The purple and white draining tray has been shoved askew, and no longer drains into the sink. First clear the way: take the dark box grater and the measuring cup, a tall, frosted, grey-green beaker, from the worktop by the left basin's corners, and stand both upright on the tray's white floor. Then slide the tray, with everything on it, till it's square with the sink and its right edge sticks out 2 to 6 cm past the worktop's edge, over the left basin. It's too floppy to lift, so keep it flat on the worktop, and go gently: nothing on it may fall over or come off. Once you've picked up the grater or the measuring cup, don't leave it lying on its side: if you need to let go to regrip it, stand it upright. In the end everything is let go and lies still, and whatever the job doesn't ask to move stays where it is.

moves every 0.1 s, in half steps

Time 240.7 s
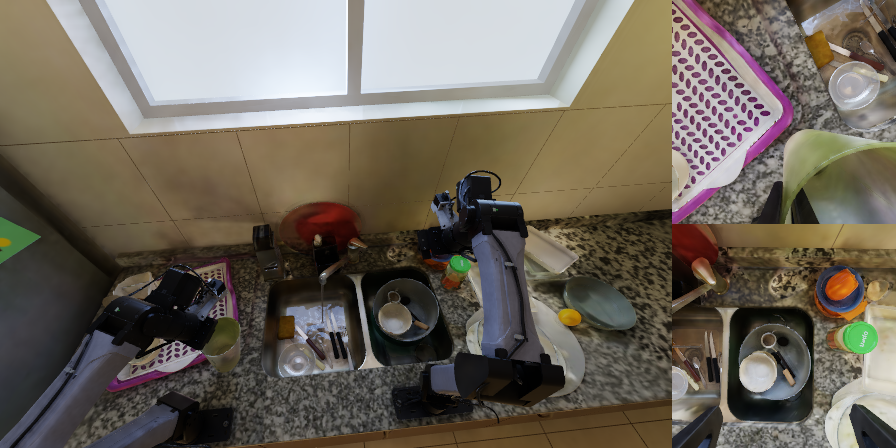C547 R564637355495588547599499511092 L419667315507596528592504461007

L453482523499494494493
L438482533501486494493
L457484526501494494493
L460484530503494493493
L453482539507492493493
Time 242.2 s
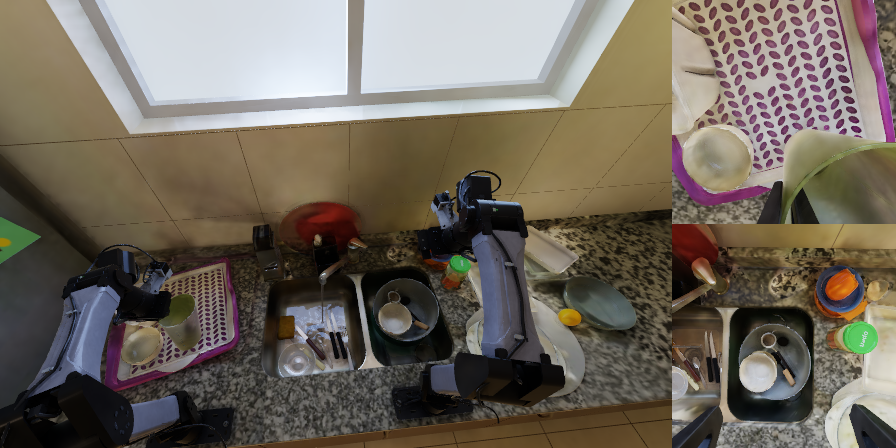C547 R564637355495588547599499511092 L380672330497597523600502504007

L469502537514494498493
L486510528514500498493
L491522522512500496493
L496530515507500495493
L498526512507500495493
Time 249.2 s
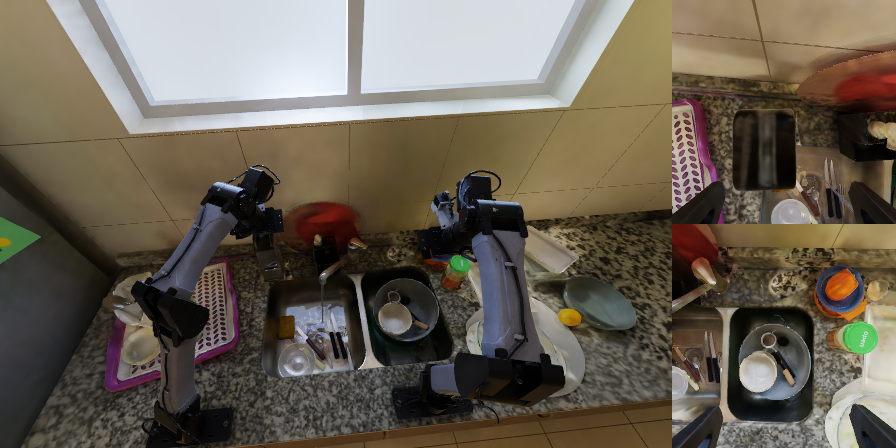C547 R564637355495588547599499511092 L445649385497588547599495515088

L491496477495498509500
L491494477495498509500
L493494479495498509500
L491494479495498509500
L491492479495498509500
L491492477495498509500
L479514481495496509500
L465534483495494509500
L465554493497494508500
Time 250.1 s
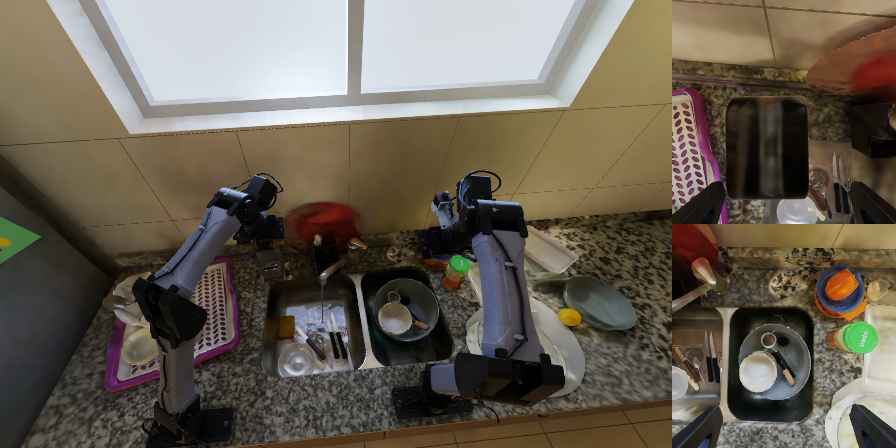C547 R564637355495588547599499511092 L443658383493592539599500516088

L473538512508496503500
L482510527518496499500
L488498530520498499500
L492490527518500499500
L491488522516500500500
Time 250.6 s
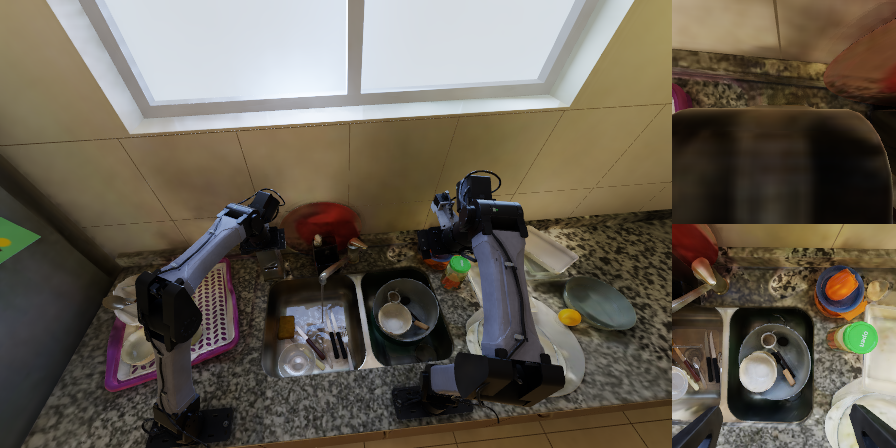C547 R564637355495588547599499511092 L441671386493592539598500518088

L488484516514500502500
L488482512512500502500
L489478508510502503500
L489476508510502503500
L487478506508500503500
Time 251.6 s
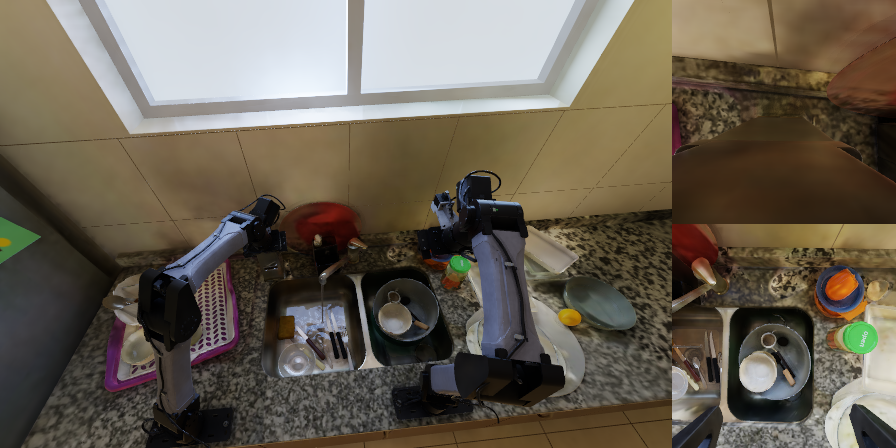C547 R564637355495588547599499511092 L441677389494590543598498518088

L490472497505500503500
L490468497505500503500
L490468497505500503500
L490470497505500503500
L490470497505500503500
L490468497505500503500
L490468497505500503500
L490468497505500503500
L490468497505500503500
L490468497505500503500
L490470497505500503500
L487460496
L487450496
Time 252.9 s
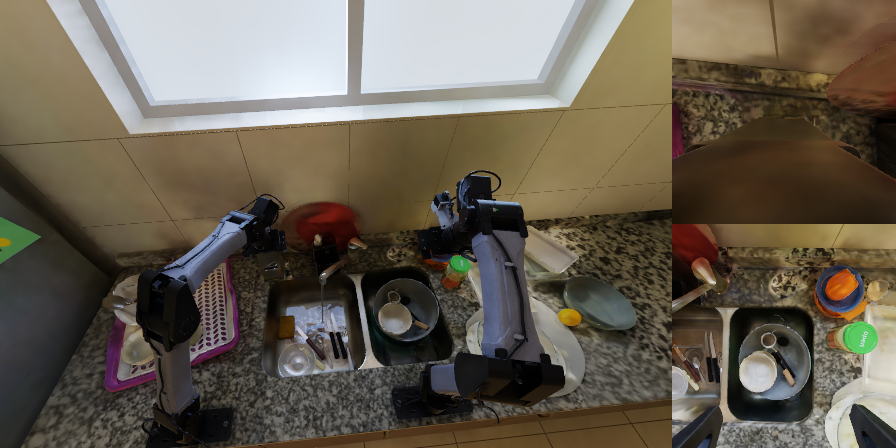C547 R564637355495588547599499511092 L441676389494590543598498518088

L487456496503500504460
L489466492501500504460
L490480489499500504460
L493482491499500504460
L491482491501500504460
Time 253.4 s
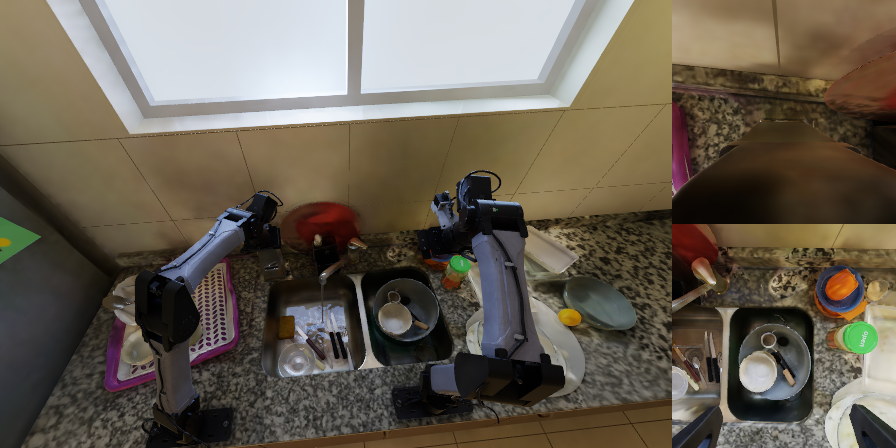C547 R564637355495588547599499511092 L440673390494589545598498518064

L491482491501500504460
L493482491
L493482491
L493482491
L491482491
L493482491
L493482491
L491482491
L493482491
L493482491
L493482491
L493482491
L493482491
L493482491
L493482493
L496484499
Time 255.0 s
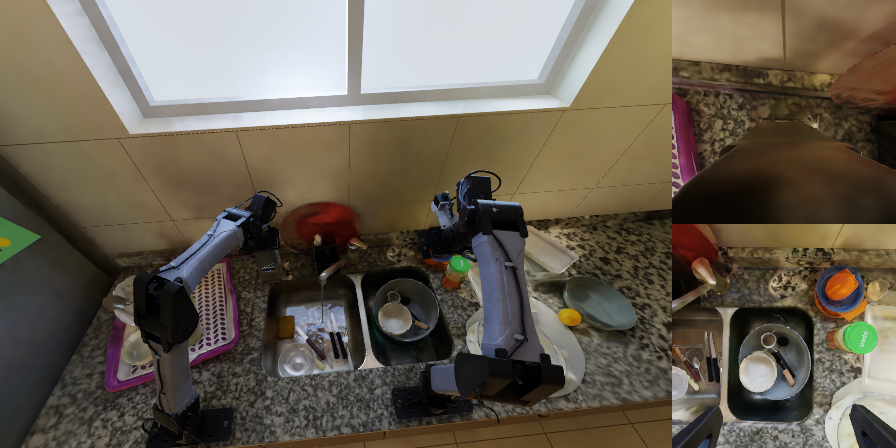C547 R564637355495588547599499511092 L439673388492590543598500518064

L499486504
L501486508
L501486508
L501486508
L501486510
L503486510
L503486510
L503486510
L503486510
L502440498504500499490
L500394488502500500490
L475392477502498500490
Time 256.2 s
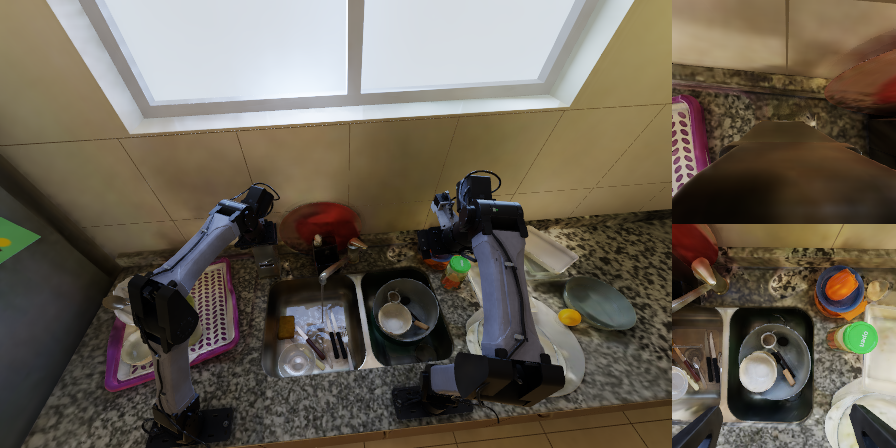C547 R564637355495588547599499511092 L439665387492590544598500518064

L447434469496496501490
L425492454484494504490
L411518454480494505490
L415524460486496502490
L422522465492498499490
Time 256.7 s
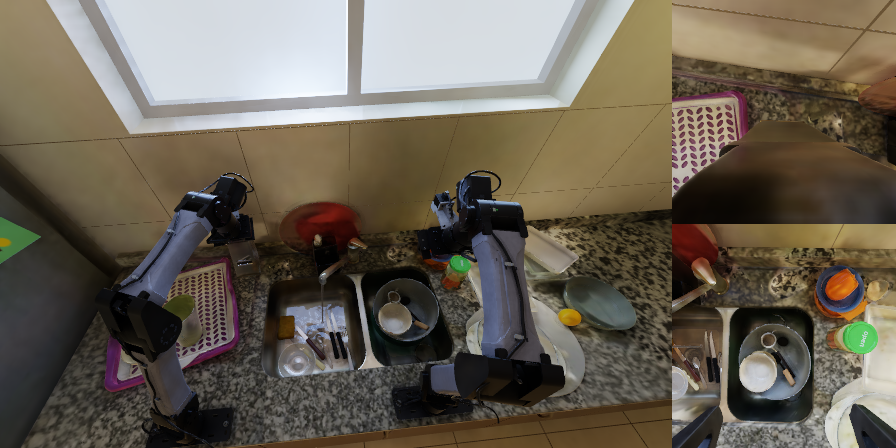C547 R564637355495588547599499511092 L424653381488589543597502523064

L452518479
L456514488501502494490
L453514495503502493490
L438518493503502492490
L452512503505500493490
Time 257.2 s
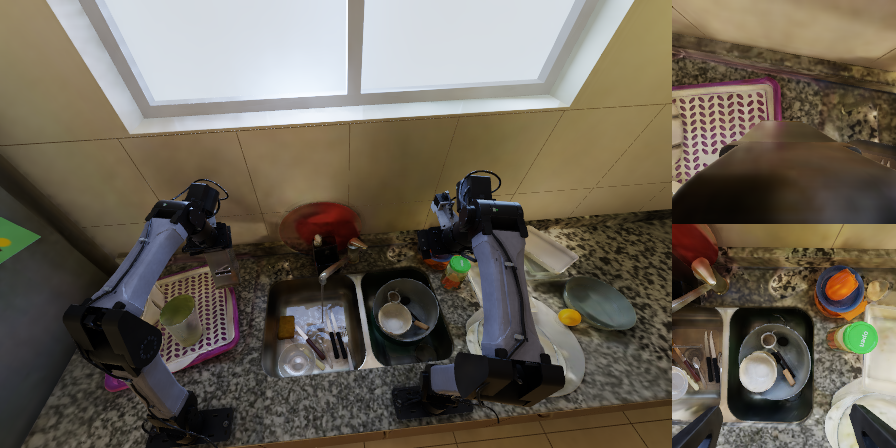C547 R564637355495588547599499511092 L407654373485591539596504528064

L452510505507502493490
L452512505507504493490
L441514498507502491490
L452512503505502493490
L452512505507502493490
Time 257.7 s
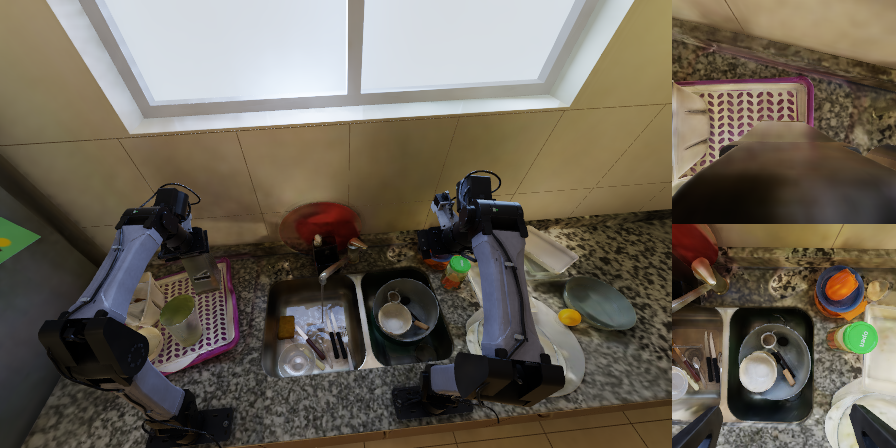C547 R564637355495588547599499511092 L394654369483591538595504532064

L450512505507504493490
L441516500507504493490
L450514505507504495490
L452518507507504495490
L451524507509506495490
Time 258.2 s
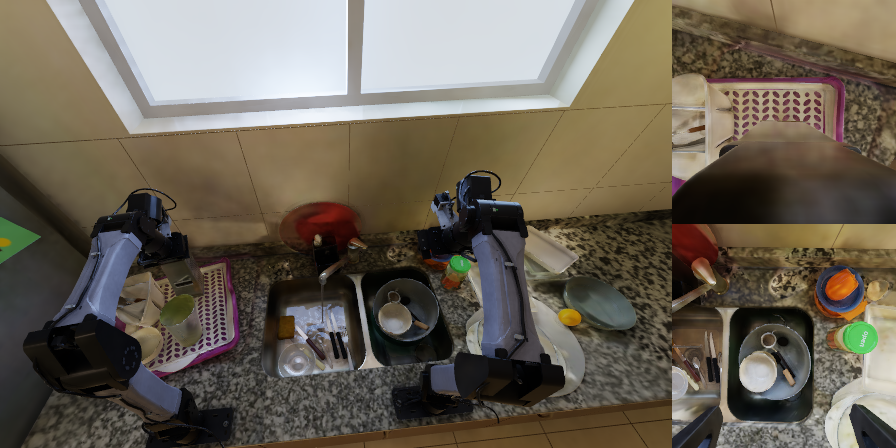C547 R564637355495588547599499511092 L381655364481591537594505535064

L444528506509504493490
L453524509509504493490
L477534520509506495490
L500544528511510494490
L508552529511510492490
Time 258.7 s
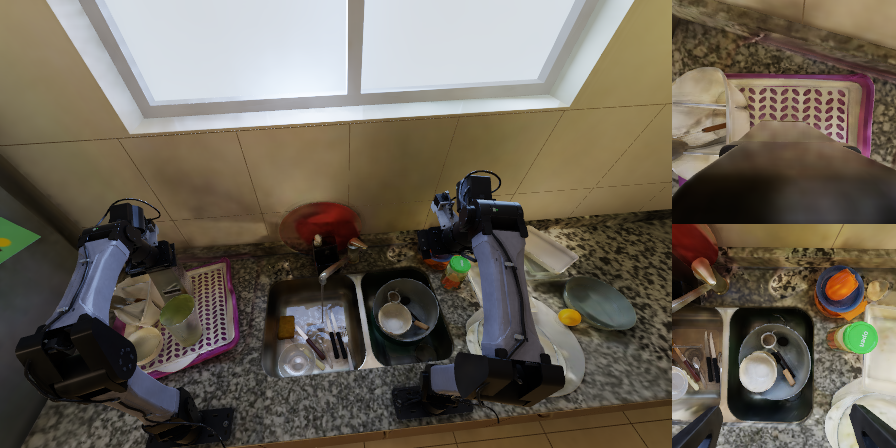C547 R564637355495588547599499511092 L372661360482592535593505536064

L507546531511506492490
L505534534513506494490
L505524534516506496490
L505524532514506496490
L504524528513504494490
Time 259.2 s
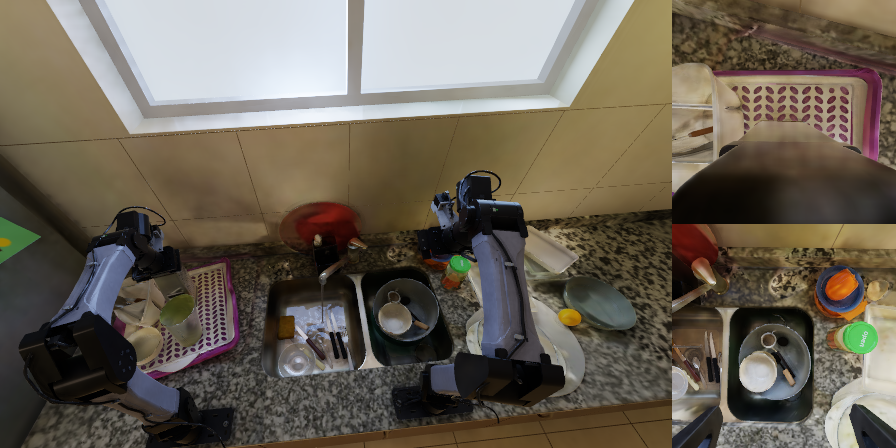C547 R564637355495588547599499511092 L372666361482592535594505535064

L504524528513504494490
L504526526511504494490
L504520526511504494490
L504512526511504494490
L504510526511504494490
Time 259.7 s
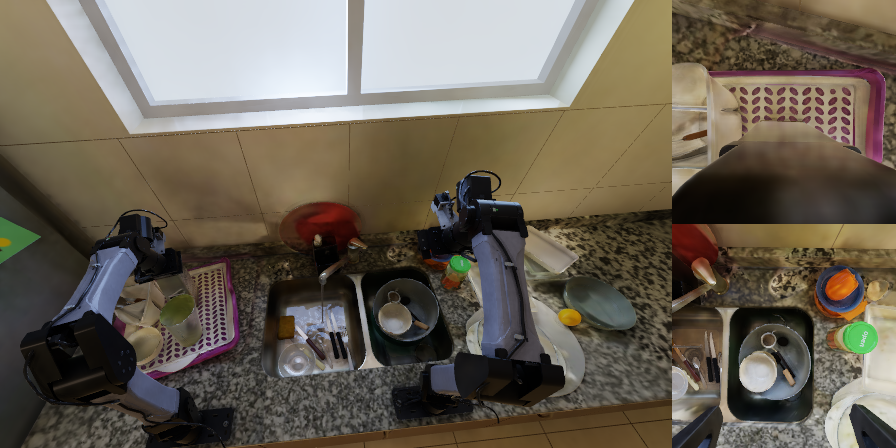C547 R564637355495588547599499511092 L372669361482592536594505535064

L505510523511504494490
L505510523509504495490
L505510521509504493490
L507510521509504493490
L507510521509504493490
L507510523509504493490
L507510521509504493490
L507510521509504495490
L507510521509504495490
L505510521509504495490
L505510521509504495490
L505510521509504495526
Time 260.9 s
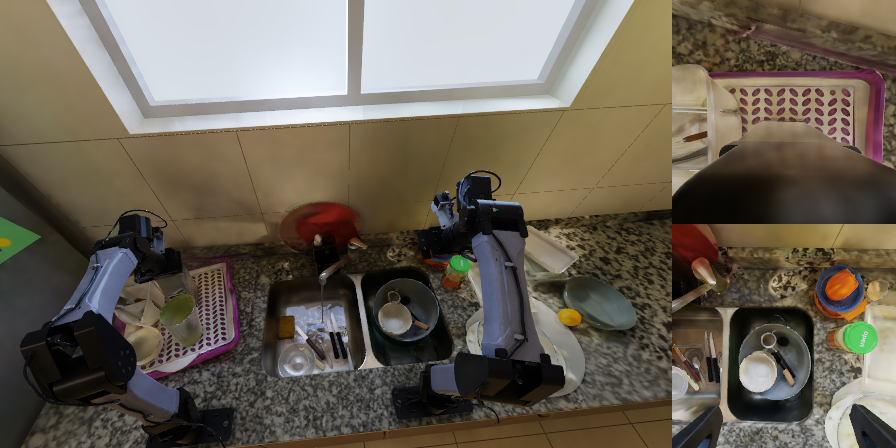C547 R564637355495588547599499511092 L371669362482591537594504535065

L505510521509502493526
L507510521509502493523
L508518515505502493500
L510524511501502492500
L509524509499502492500
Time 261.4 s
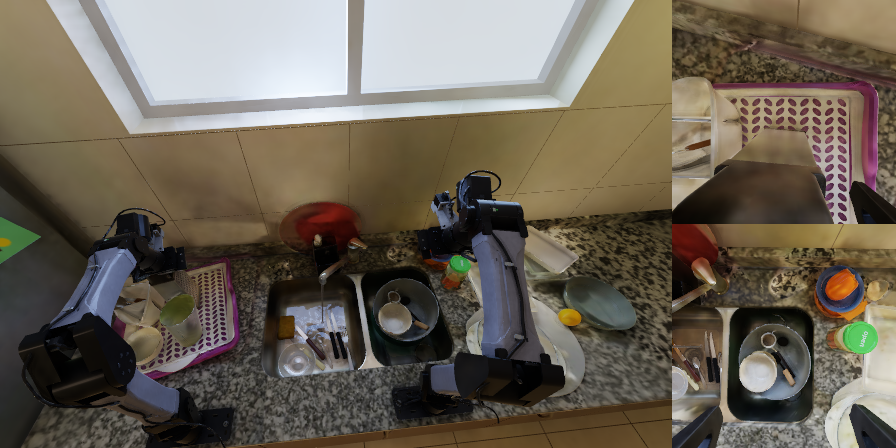C547 R564637355495588547599499511092 L371667364481589541594504535089

L519488481499502492500
L528450456499502490500
L548420439497502490500
L563408434492502489500
L581450462486502486482
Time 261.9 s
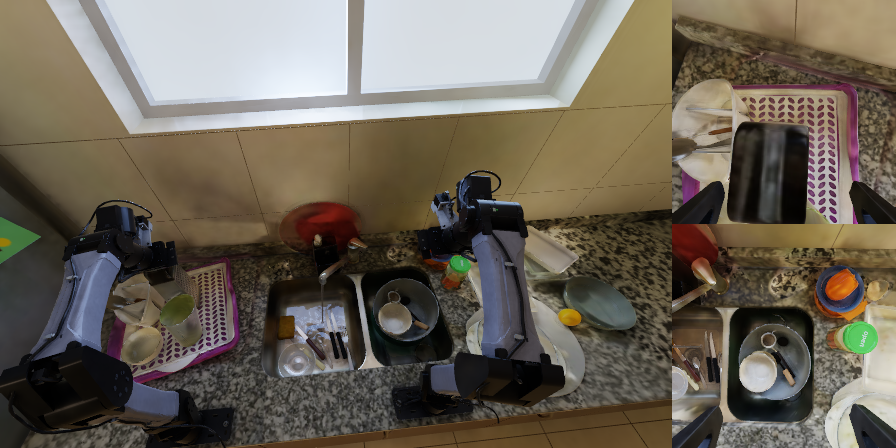C547 R564637355495588547599499511092 L375649357480586547594503534085

L597504488475502483482
L604544507469498482490
L570552506470494486500
L561554515472490488485
L563550519472490490485
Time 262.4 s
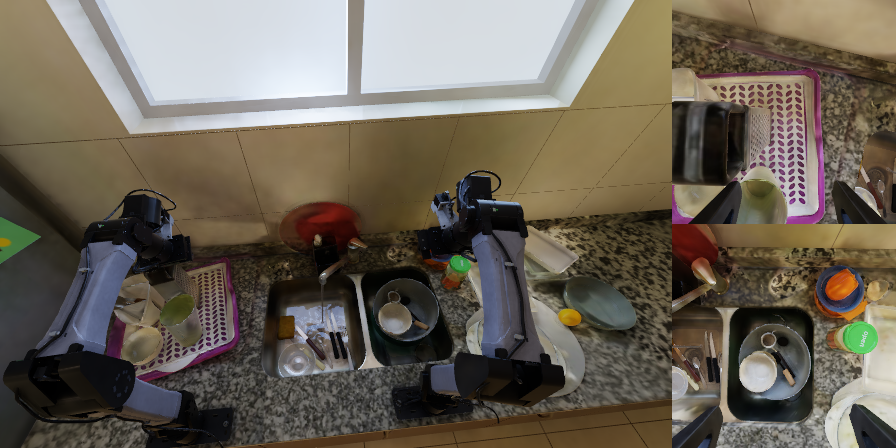C547 R564637355495588547599499511092 L391648359487590542595500531061

L583550530472492490492
L564548521475492492500
L555566516473490492489
L549580517471490492489
L562592525469492492494
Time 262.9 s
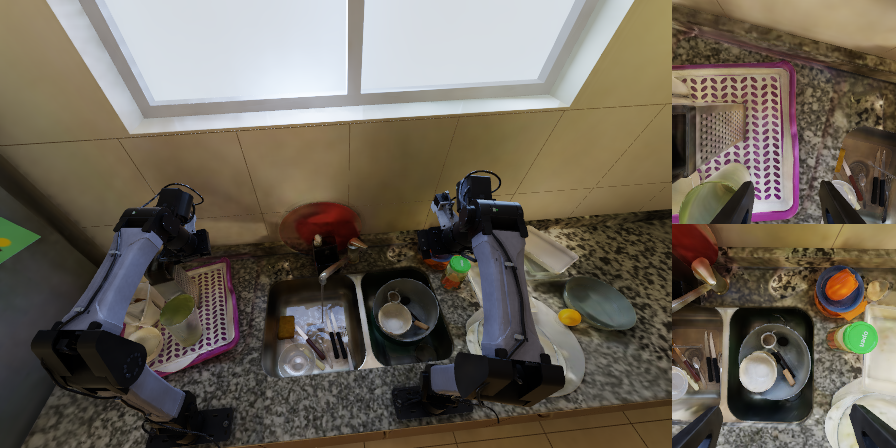C547 R564637355495588547599499511092 L403652365490593536595498531047

L550610525469494492500
L531618520471494494500
L514624516475492494500
L512608514479494495500
L510614517479496493500
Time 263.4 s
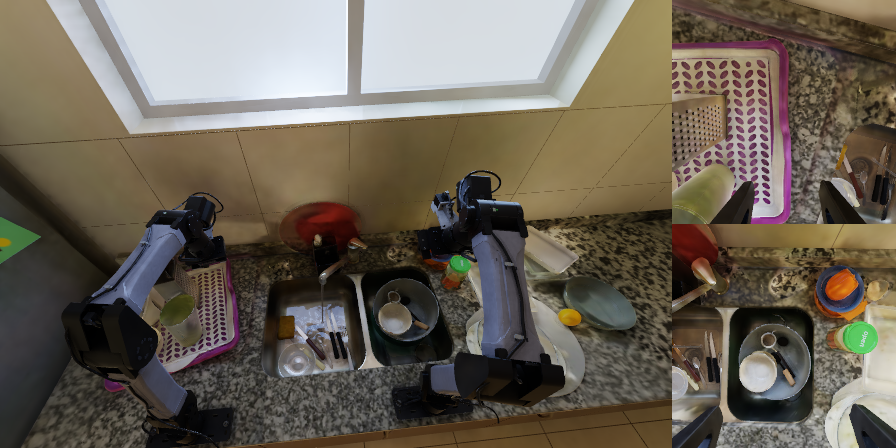C547 R564637355495588547599499511092 L407666367491596526595500533047

L507620519481496493500
L504630516478496491500
L506618511478498491500
L504608512480498491500
L503596510482498490500
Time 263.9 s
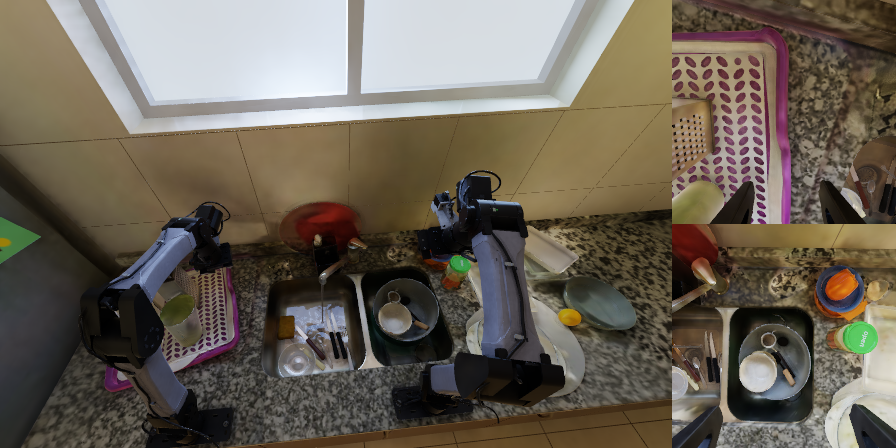C547 R564637355495588547599499511092 L406678370492597522594501533047

L505596503482498490500
L506596499481500493500
L505590495481500493500
L507582495481500493500
L505578493481500493500
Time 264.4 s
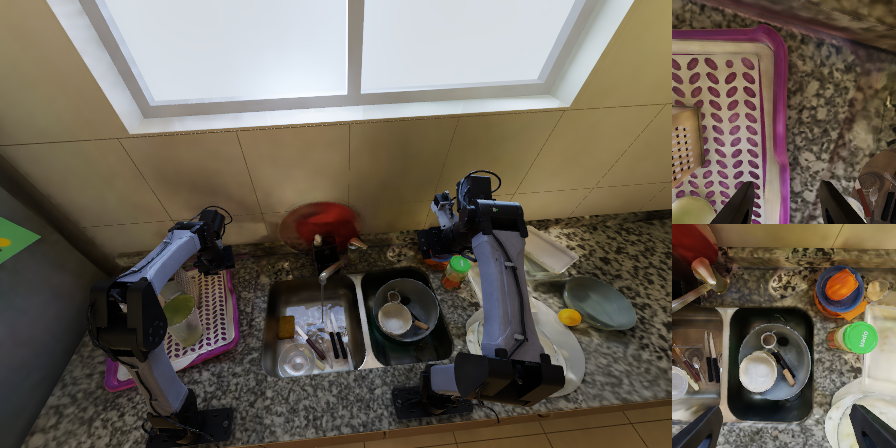C547 R564637355495588547599499511092 L406684372493598521594500534047

L507578491481500493500
L506580489481500493500
L506580487479500493500
L506576485479500493500
L506570485481500493500
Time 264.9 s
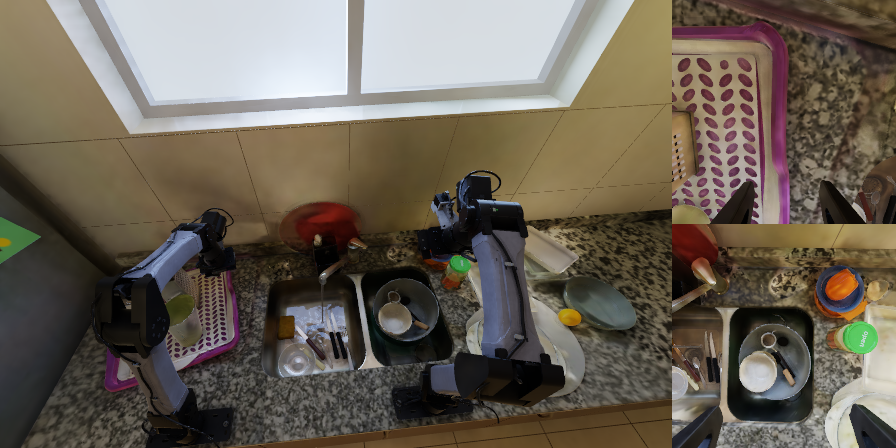C547 R564637355495588547599499511092 L405688373493598519594500534047

L508562483483500492500
L508562483483500494500
L508560483481502495500
L508558483481502495500
L508558483483500494500
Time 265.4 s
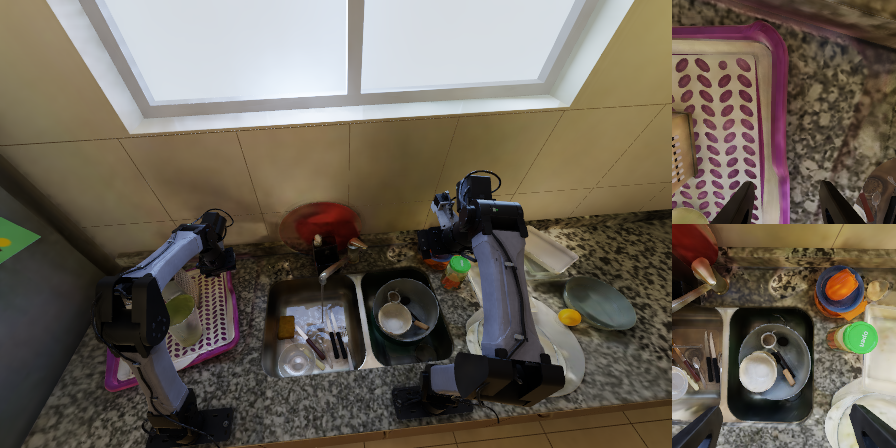C547 R564637355495588547599499511092 L405688373493598519594500534047

L508558483483500494500
L508558483483500494500
L507558481481500495500
L507556481481500495500
L507556481481500495500
L507556481481500495500
L507556481481500495500
L507556481481500495500
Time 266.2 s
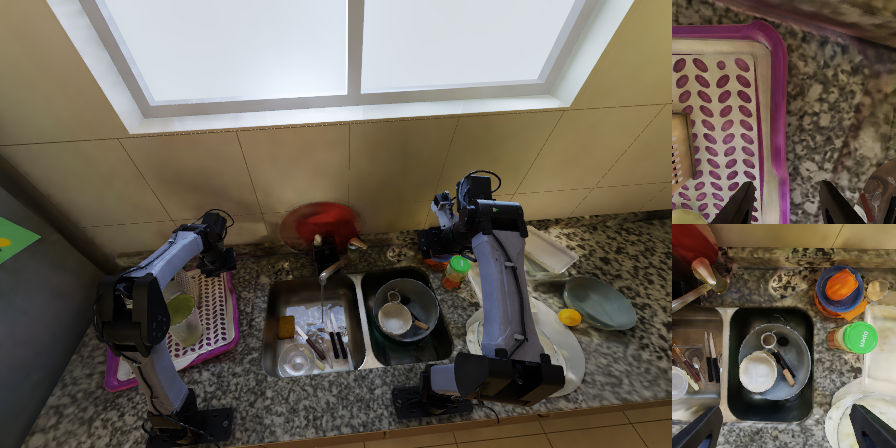C547 R564637355495588547599499511092 L405690373494598518594500534047

L507552481483500494500
L506538485487500496500
L503516492493500497500
L502504498
L502504498
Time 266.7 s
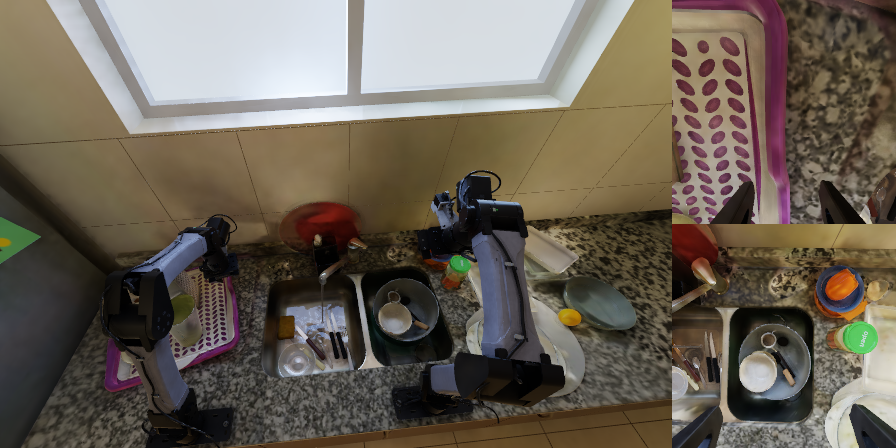C547 R564637355495588547599499511092 L406695371495599513594500534047

L500504498
L500504498
L500504498
L500504498
L500504498
L500504498
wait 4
L498520498
L498534498
L496546499
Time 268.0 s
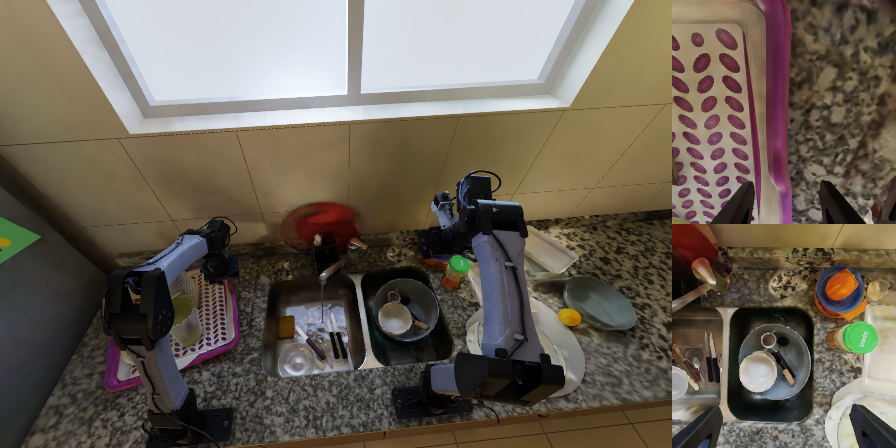C547 R564637355495588547599499511092 L406698370496599510594500534047

L498536502
L497528508
L498522512506500499500
L499522510
L499524508
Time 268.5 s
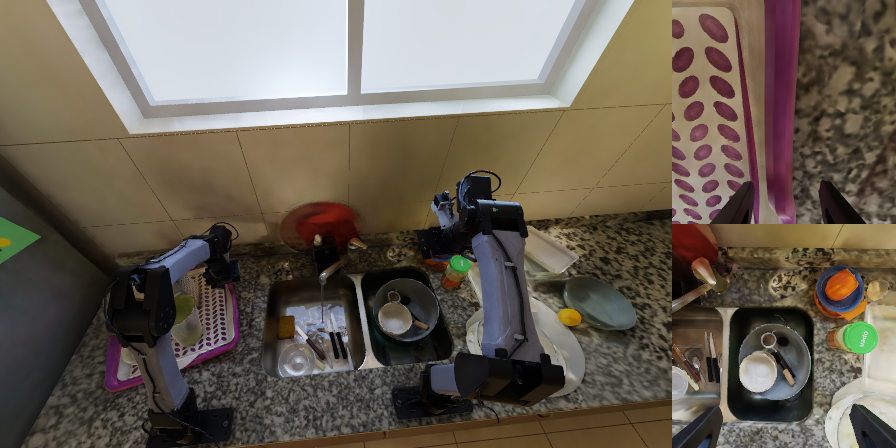C547 R564637355495588547599499511092 L405703370496599510594500534047

L499522506
L499522506
L499522506
L499518506
L499512506
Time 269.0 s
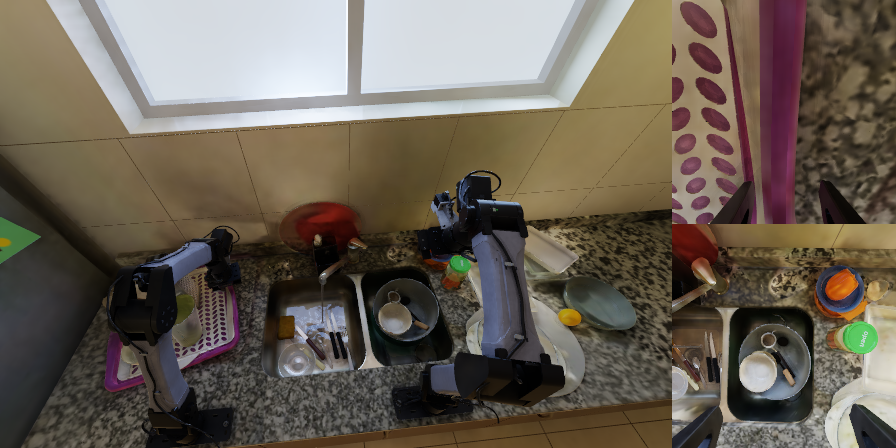C547 R564637355495588547599499511092 L405707370496599510594500534047

L499506506
L501504504
L501504504
hold
hold
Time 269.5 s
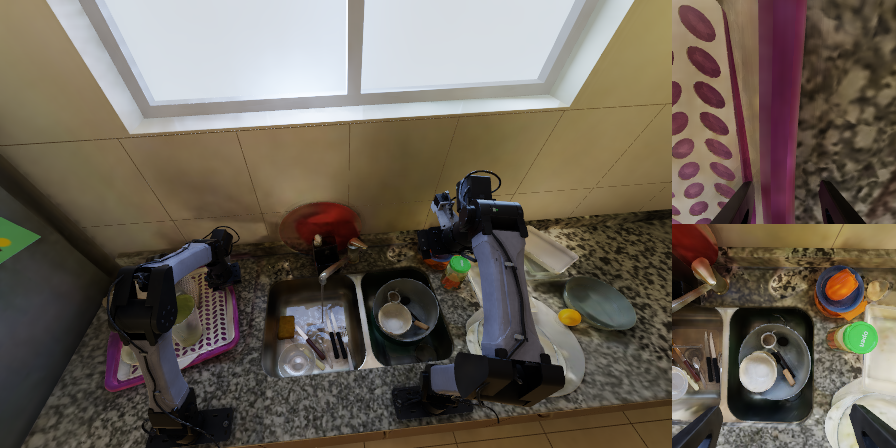C547 R564637355495588547599499511092 L405708370496599511594500534047

hold
L500502502502500500460
L500502502502500500460
L500500500500500500474
L502500500502500500483
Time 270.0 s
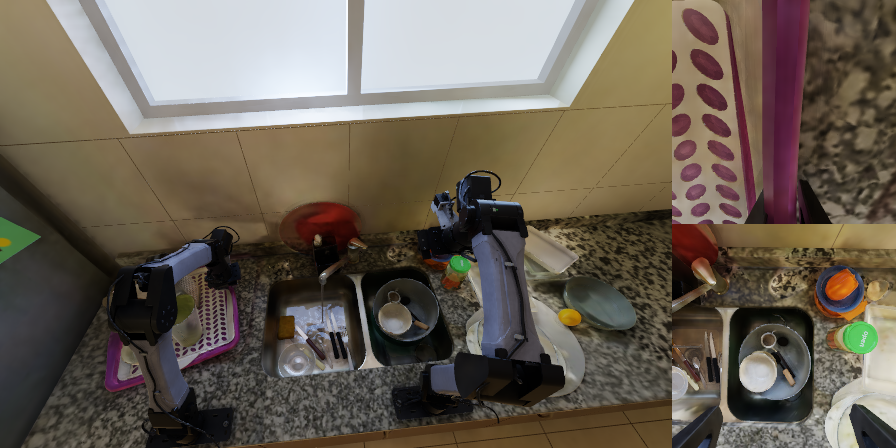C547 R564637355495588547599499511092 L405708371496599511594500534017

L502500500502500500483
L502500500502500500483
L508500499
L514502496502502500490
L516500496
L517502493
L521502491500504500490
L523502491
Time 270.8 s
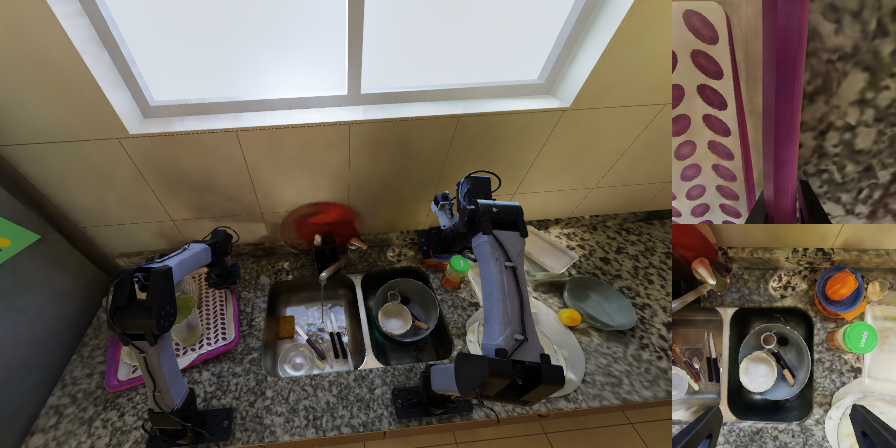C547 R564637355495588547599499511092 L405708371496599512594500534017

L523502491
L523502491
L523502491
L523502491
L523500491
L523502491
L523502491
L523502491
L523502491
L523502491
L523502491
L523502491
L523502491
L531500488
L536498485500506500490
L544496482500508500490
L548494481498508500490
L550494481498508498490
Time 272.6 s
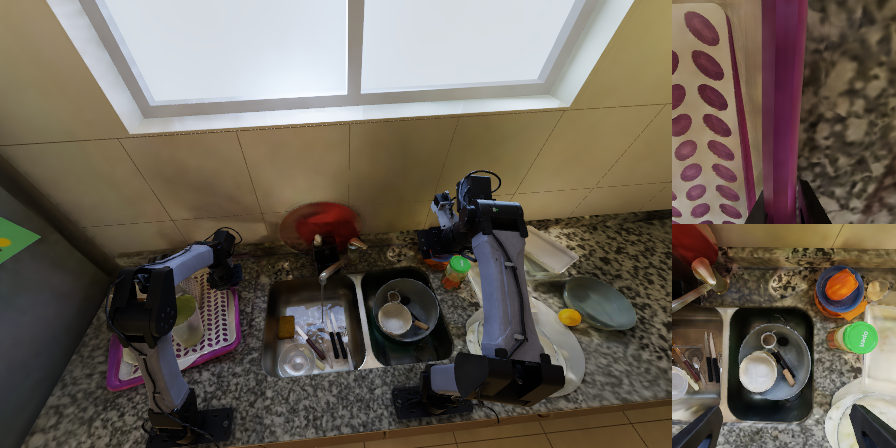C547 R564637355495588547599499511092 L407708370495599513595500532017

L550494481498508498490
L549494479498508498490
L551494476498508498490
L553494476498508498490
L553494476498508498490
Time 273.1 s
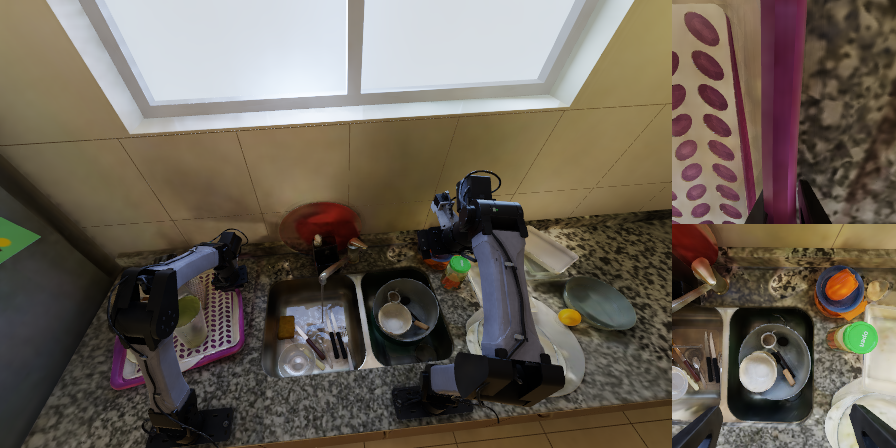C547 R564637355495588547599499511092 L411708369495599513596501529017

L551494476498506498490
L551494476498506498490
L549494475498506498490
L549494475498506498490
L549494475497506496490
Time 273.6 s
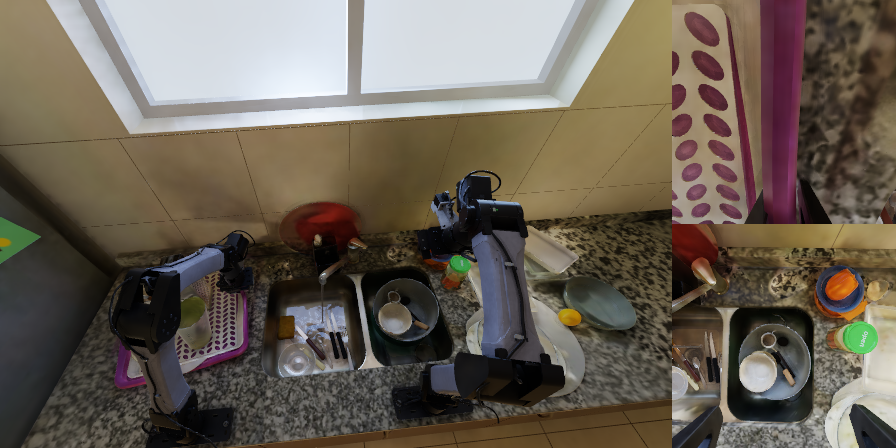C547 R564637355495588547599499511092 L417708367496599514597501525017

L549494475497506496490
L551494474497506496490
L553494472497506496490
L553494472498506498490
L553494472496506499490
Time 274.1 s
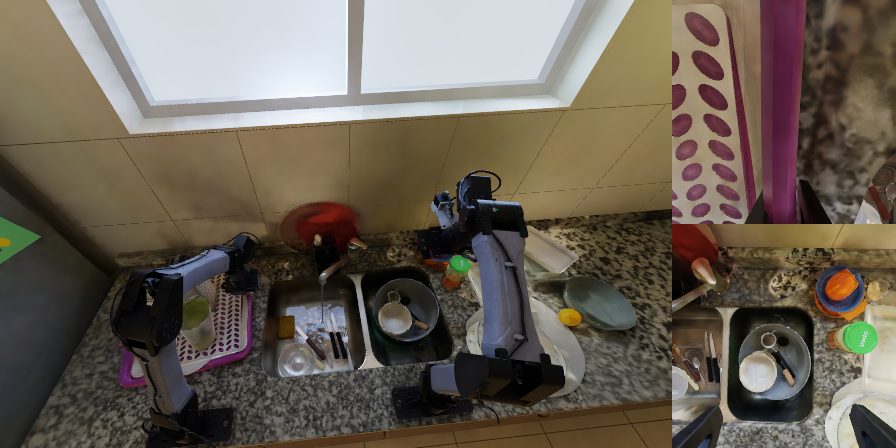C547 R564637355495588547599499511092 L421708365496599514598501522017

L551494473495506497490
L549494473495506497490
L547494475498504498490
L549494475498506498490
L551494473498506498490
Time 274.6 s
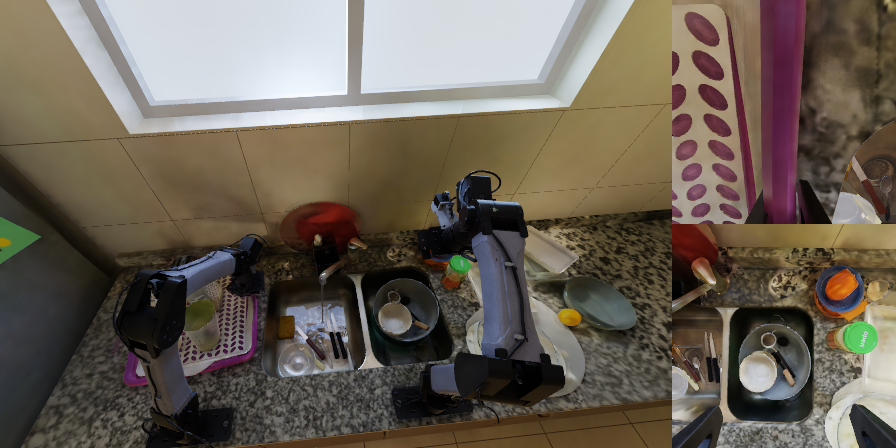C547 R564637355495588547599499511092 L427708364497599514598501519017

L550494471497506496490
L548494471498506498490
L548494471496504499490
L548494471496506499490
L548494471496506499490
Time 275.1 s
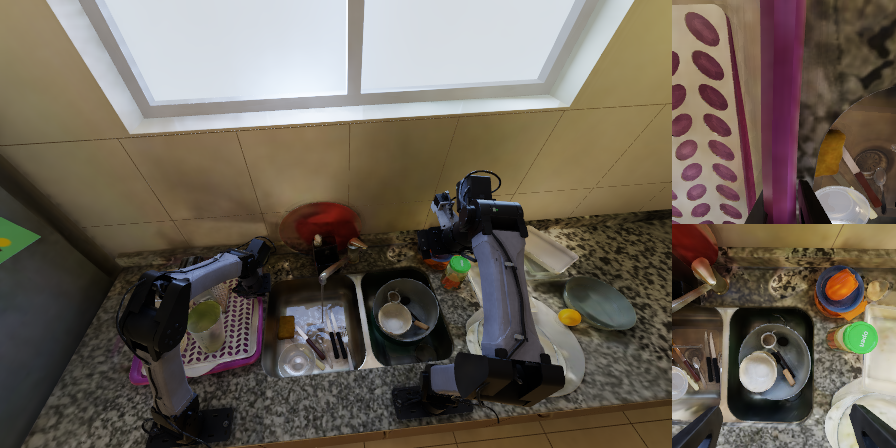C547 R564637355495588547599499511092 L432708362497599514599501515017

L547494473497504496490
L547492473497504496490
L549492473498504498490
L548492471498504498490
L551494473498506498490
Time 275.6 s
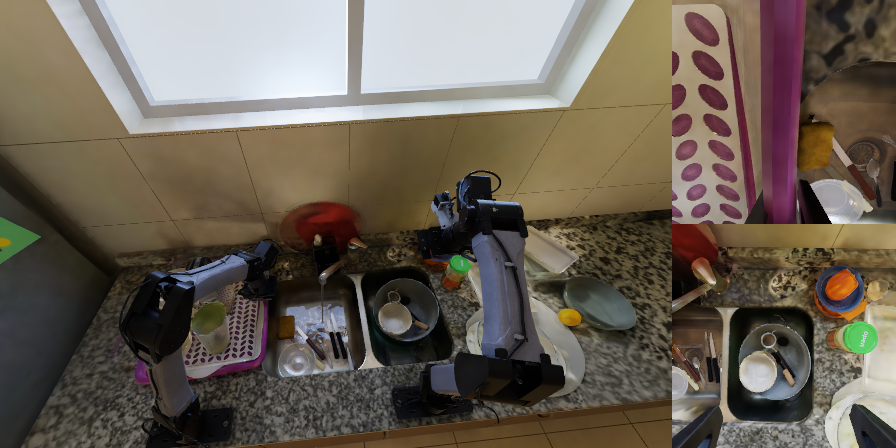C547 R564637355495588547599499511092 L438708360498599514599501511017

L547492473
L543494476498504498490
L541494476
L537496478
L537496478498502498490
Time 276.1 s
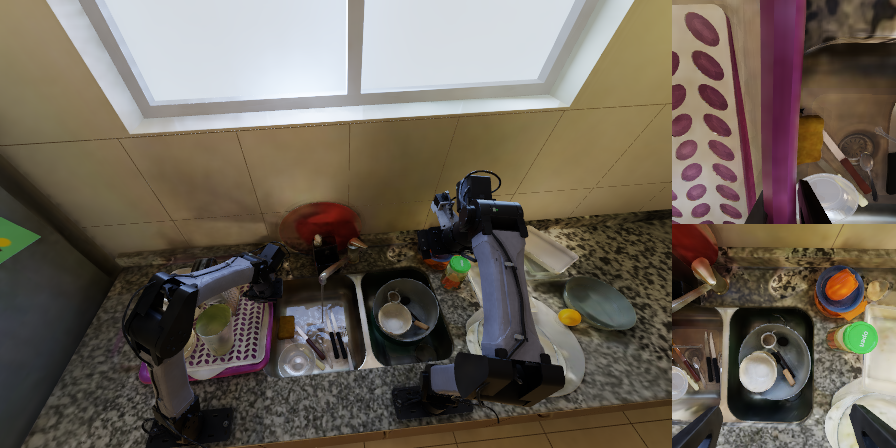C547 R564637355495588547599499511092 L443708358498599514600501508017

L537498478
L537498478496502499490
L533500479
L528498482
L524498484
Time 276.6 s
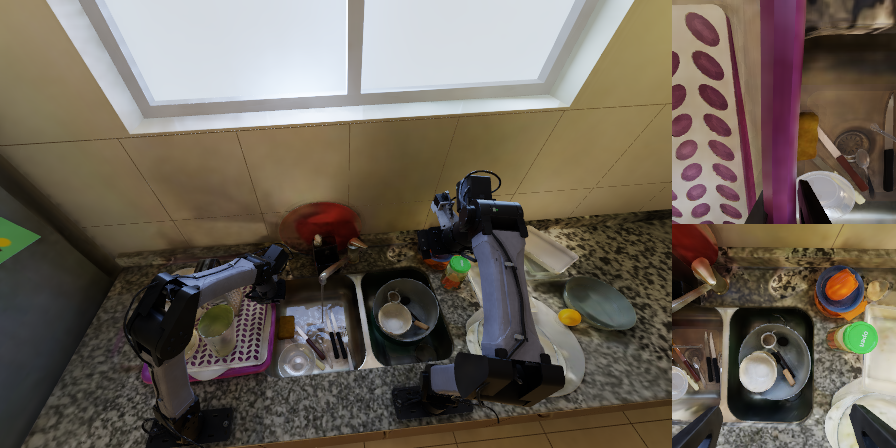C547 R564637355495588547599499511092 L445708357498599515600501507017

L524498486
L524498486
L524498486
L524498486
L524498486
L524498486
L521498489
L513498492
L504498497
